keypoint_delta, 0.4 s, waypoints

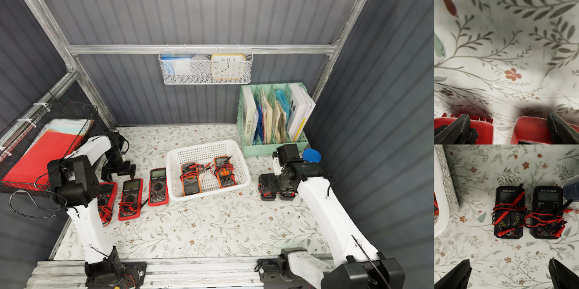R 226 650 320, 0 95 32, 100 -1 2, 85. L -461 770 413, -11 97 -22, 95 16 25, 84. Camera 798, 0 77 63, 100 0 0

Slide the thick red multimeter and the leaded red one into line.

R500500500496500500505500500 L500467509502502504494498501
